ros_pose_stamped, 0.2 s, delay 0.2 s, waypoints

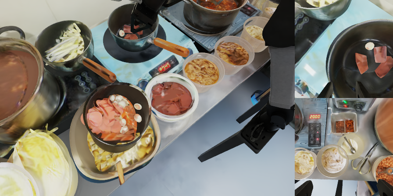R 267 -270 314, 46 2 -89, 1 -100 -1, 92. L 492 395 190, 36 37 -86, 64 -77 -6, 34. Camera 111 665 591, 34 -29 -89, -64 -76 0
right_pose: {position: {x: 0.2670, y: -0.2697, z: 0.3140}, orientation: {x: -0.972, y: -0.006, z: -0.236, w: 0.008}}
right_gripper: {position: 0.0919}
left_pose: {position: {x: 0.4921, y: 0.3950, z: 0.1898}, orientation: {x: -0.908, y: -0.322, z: -0.242, w: 0.117}}
left_gripper: {position: 0.0341}

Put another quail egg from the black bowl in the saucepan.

right_pose: {position: {x: 0.2669, y: -0.2695, z: 0.3141}, orientation: {x: -0.972, y: -0.006, z: -0.236, w: 0.008}}
right_gripper: {position: 0.0920}
left_pose: {position: {x: 0.4548, y: 0.4146, z: 0.2089}, orientation: {x: -0.922, y: -0.293, z: -0.223, w: 0.118}}
left_gripper: {position: 0.0348}
